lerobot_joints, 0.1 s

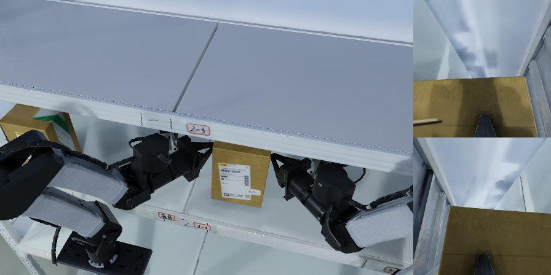R joints 47 81 17 60 4 85, 268 -39 177, 73 68 -8, 1 -12 -99, 0. L joints -37 63 8 48 -4 -85, 269 119 172, 83 -55 -12, 5 -14 99, 0. Camera -338 -34 828, 68 19 -71, 26 -97 0
{"right_j1.pos": 47.2, "right_j2.pos": 81.4, "right_j3.pos": 16.8, "right_j4.pos": 60.0, "right_j5.pos": 4.0, "right_j6.pos": 84.7, "right_grip.pos": 0, "left_j1.pos": -37.4, "left_j2.pos": 62.8, "left_j3.pos": 8.1, "left_j4.pos": 47.8, "left_j5.pos": -3.6, "left_j6.pos": -85.3, "left_grip.pos": 0}

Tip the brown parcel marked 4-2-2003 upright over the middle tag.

{"right_j1.pos": 53.6, "right_j2.pos": 88.1, "right_j3.pos": 23.1, "right_j4.pos": 62.7, "right_j5.pos": 6.2, "right_j6.pos": 85.8, "right_grip.pos": 0, "left_j1.pos": -28.3, "left_j2.pos": 49.7, "left_j3.pos": 5.7, "left_j4.pos": 35.3, "left_j5.pos": 10.9, "left_j6.pos": -83.5, "left_grip.pos": 0}
